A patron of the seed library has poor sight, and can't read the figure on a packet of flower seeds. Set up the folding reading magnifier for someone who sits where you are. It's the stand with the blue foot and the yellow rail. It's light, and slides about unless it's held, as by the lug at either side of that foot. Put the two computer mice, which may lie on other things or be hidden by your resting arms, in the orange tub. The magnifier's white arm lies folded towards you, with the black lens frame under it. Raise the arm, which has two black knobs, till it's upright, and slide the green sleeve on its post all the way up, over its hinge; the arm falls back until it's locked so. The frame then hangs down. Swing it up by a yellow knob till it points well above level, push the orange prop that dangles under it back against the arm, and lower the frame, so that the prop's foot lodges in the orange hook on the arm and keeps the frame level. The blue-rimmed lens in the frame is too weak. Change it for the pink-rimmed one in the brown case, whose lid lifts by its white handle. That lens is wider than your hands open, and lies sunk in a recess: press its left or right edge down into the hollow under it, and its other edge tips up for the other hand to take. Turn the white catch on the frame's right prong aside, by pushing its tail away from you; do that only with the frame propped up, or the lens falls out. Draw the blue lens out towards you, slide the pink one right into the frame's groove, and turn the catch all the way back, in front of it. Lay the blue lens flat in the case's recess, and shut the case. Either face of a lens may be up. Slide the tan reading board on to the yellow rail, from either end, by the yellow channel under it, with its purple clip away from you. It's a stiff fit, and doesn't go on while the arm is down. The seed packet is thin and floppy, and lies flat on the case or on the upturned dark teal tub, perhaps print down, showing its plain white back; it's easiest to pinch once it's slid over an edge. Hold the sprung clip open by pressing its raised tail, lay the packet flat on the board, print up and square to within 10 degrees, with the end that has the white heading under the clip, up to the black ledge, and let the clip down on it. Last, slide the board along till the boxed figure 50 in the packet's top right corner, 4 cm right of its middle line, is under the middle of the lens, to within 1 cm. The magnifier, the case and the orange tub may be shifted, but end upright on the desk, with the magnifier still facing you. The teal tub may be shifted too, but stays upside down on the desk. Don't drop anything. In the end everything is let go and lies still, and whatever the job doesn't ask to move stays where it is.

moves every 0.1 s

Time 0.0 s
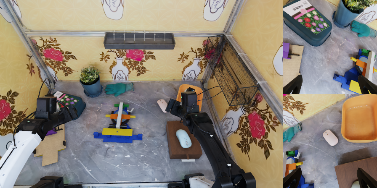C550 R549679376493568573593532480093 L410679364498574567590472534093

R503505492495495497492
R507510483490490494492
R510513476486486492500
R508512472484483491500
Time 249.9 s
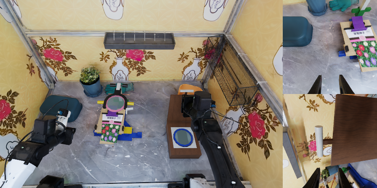C550 R554659379493543590504590457030 L419683346512571569598500482029

R505482509505510502500
R506501504500506501500
R503506503499504500500
R501505502
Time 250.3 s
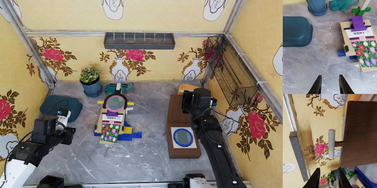C550 R556656381498541591500591459030 L419683346512571569598500482029

R500505502
R499504502
R499504501
R499504500
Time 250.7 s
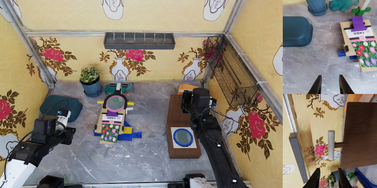C550 R556656381499541591500591459030 L419683346512571569598500482029

R499503500
R499504499
R500504499
R500503499
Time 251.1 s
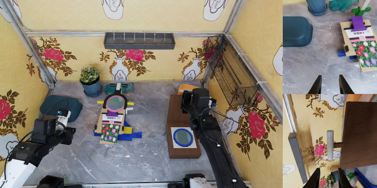C550 R556657381499541591500591459030 L419683346512571569598500482029

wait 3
R500502505
R500505510
R500508515
R500508517
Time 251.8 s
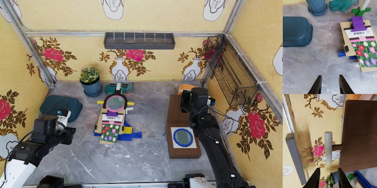C550 R556659384500542591501591458030 L419683346512571569598500482029

R500504512
R500500506
R501499507
R501501510
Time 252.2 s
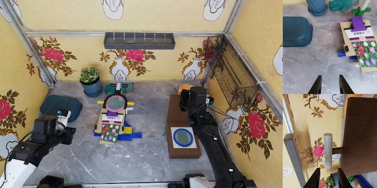C550 R555660386500541591501591459030 L419683346512571569598500482029

R500504513
R499505514
R500503514
R500500514
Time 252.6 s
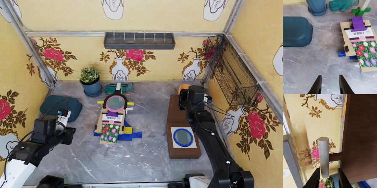C550 R555663390500543590501590457030 L419683346512571569598500482029

R500498510
R500495507
R500493504
R500493503
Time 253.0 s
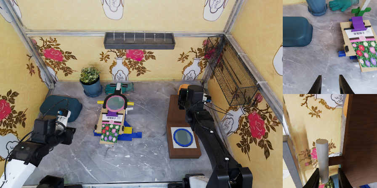C550 R555663391500542591501591458030 L419683346512571569598500482029

R500494503501499501494
R500494503501499501494
R500494503501499501488
R500495502501499500488
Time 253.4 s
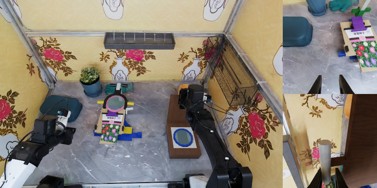C550 R555663392499542591500591458018 L419683346512571569598500482029

R500497501501499500488
R500499500500499500491
R500500500500500500492
R501500500500500500495
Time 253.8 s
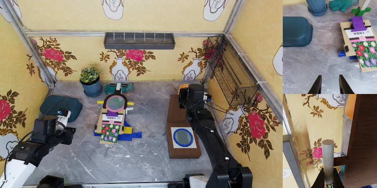C550 R555662392499541591500591459014 L419683346512571569598500482029

R501500500500500500495
R501499494498500500504
R501498489497500500500
R501497483496500500500
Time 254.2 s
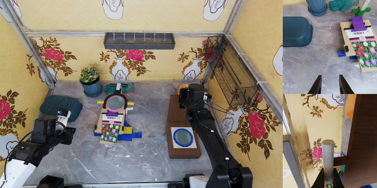C550 R555662392499542591500591458014 L419683346512571569598500482029

R501497479495500499500
R502497466492500499500
R502498457489500499500
R501499458490500499500
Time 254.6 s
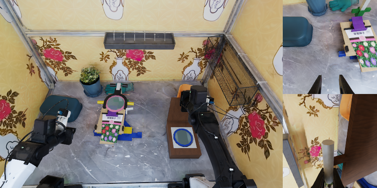C550 R555661383498548588500588452014 L419683346512571569598500482029

R501502455489500499500
R502505453488501499500
R502506457488501499500
R502510455488501499500
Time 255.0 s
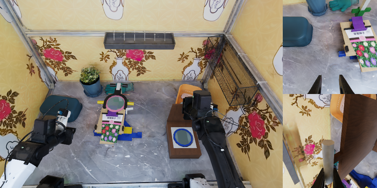C550 R555661372497556583501583444014 L419683346512571569598500482029

R503513453487501499500
R503513457488501499500
R503517456487501498500
R503521455487501498500
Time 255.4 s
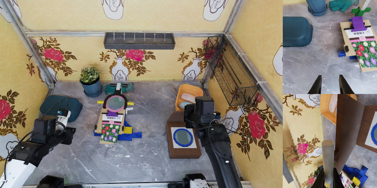C550 R555664360497564577501577436014 L419683346512571569598500482029

R503520459488502498500
R504525457487502498500
R504528457487502498500
R504527461488502498500
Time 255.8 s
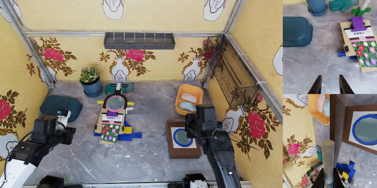C550 R556668349497571570501570429014 L419683346512571569598500482029

R504532460486502498500
R504536459484502497500
R504535463485502497500
R504541462483502497500
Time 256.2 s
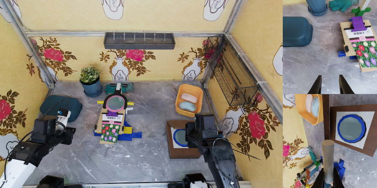C550 R556675340497577564501564423014 L419683346512571569598500482029

R504543461482502497500
R504541465483502497500
R504546465481501497500
R504550467481501497500
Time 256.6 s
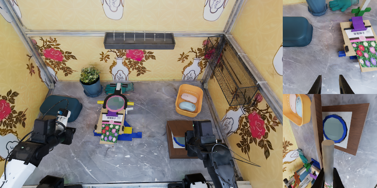C550 R556684332497584553501553416014 L419683346512571569598500482029

R504546471483501497500
R504546476484501497500
R504545481486501497500
R504540484488501497500
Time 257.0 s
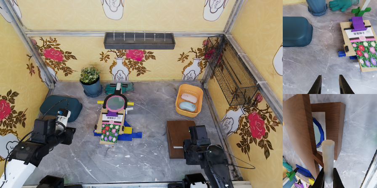C550 R556698324497592538501538408014 L419683346512571569598500482029

R504538488489501497500
R504534491491501497500
R504534492490501497500
R504530494492500497500
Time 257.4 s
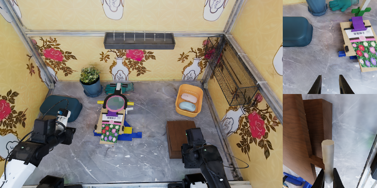C550 R556707321498596528501528404014 L419683346512571569598500482029

R503521496495500498500
R503518497496500498500
R503516498497500498500
R503517498496500498500
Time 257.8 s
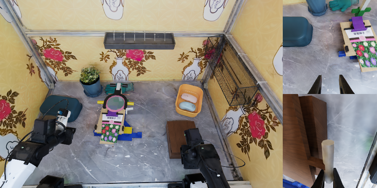C550 R556712321498597524501524403014 L419683346512571569598500482029

R503514498497500498500
R503513499498500498500
R503513499498500498500
R503514499498500498500
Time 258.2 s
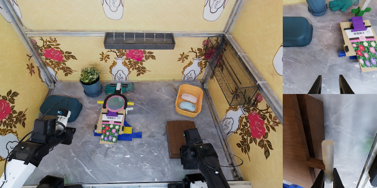C550 R556714320498598521501521402014 L419683346512571569598500482029

R503514499498500498500
R503511499
R503508499
R503506499
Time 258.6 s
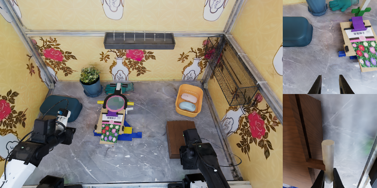C550 R556716320498598519501519402014 L419683346512571569598500482029

R503506499
R503506499
R503506499
R503505499
R503503499
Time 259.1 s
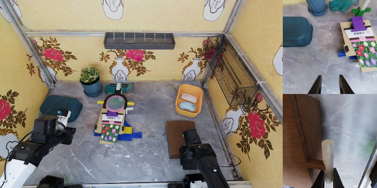C550 R556717320498598519501519402014 L419683346512571569598500482029

R503501499
R503501499
R503501499
R503501499
R503501499
R503501499
R503501499
R503501499
R503501499
R503501499
R503501499499500498515
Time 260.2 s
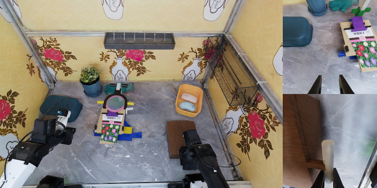C550 R556717320498598520502520402016 L419683346512571569598500482029

R503501499499500498515
R501500498499500499510
R496500496498501502500
R496500496498501502500
R497500496498501502500
R497489494498501502500
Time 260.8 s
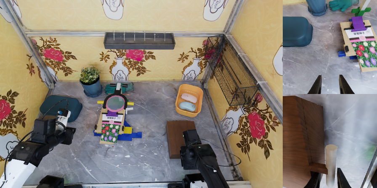C550 R557718321501598521503521402027 L419683346512571569598500482029

R497478492498501502500
R497467492
R497462492
R493467497499492501500
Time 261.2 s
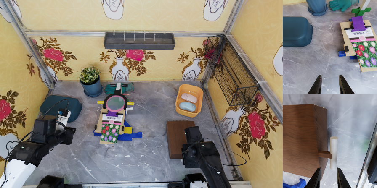C550 R558708321502597522502522403027 L419683346512571569598500482029

R490473501498483500500
R487477506498476499500
R486478511499472498500
R485477513501470499500
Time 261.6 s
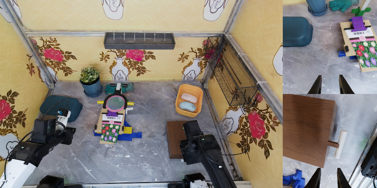C550 R555702323501598521522520404027 L419683346512571569598500482029

R485477514502469499500
R484477515502469499500
R483477515502469499500
R482477515502468499500
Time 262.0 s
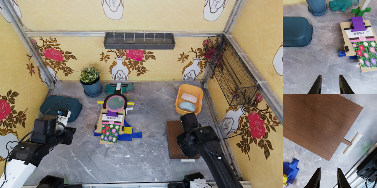C550 R553696328499598522548519415027 L419683346512571569598500482029

R482477514502468499500
R480477514502468499500
R479478514502468500500
R479478514502468500500
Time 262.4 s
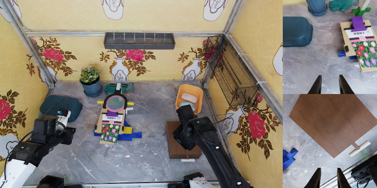C550 R549690334498597522571517432027 L419683346512571569598500482029

R479479514502468500500
R477479514502468500500
R475480513503468501500
R475480513503468501500
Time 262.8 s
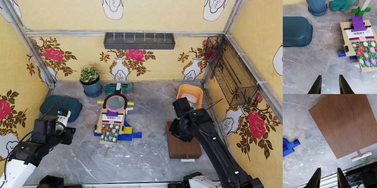C550 R545685339496597523588514455027 L419683346512571569598500482029

R474481513502468501500
R479485508501476502500
R484490502501484503500
R489494497500491504500
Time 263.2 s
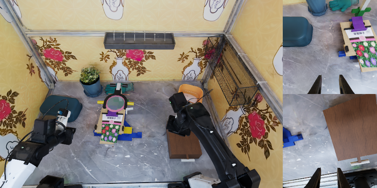C550 R542683343495597523596512473027 L419683346512571569598500482029

R489494496500494505500
R489494497500495505500
R489494497500496506500
R491494498500497505500
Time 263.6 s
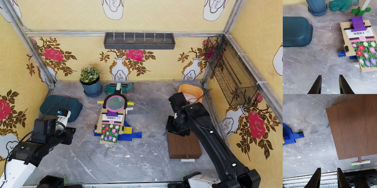C550 R541682342492597522596513477027 L419683346512571569598500482029

R494495499501498504500
R496496499
R498498499
hold
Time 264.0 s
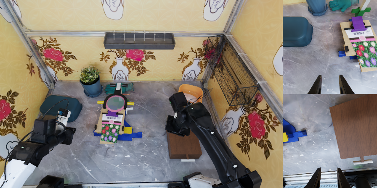C550 R539681342489597523596516478027 L419683346512571569598500482029

hold
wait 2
R495496506501492498500
R490491511502484497500
R484489516503477496500
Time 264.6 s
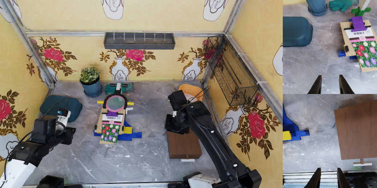C550 R537678344488596525598516487027 L419683346512571569598500482029

R483491517503474495500
R483494515502473494500
R482494514502472494500
R482494514502472494494
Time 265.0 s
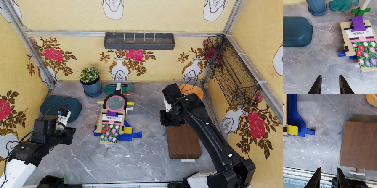C550 R532674349486596526598511514026 L419683346512571569598500482029

R481495514502472494494
R481496513503472494500
R480497513503471495500
R479497512503471495500
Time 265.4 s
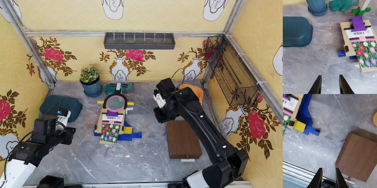C550 R526671354483595526591505541022 L419683346512571569598500482029

R478497513503471494500
R477498512503471494500
R478499512503471494500
R478501511503472494500
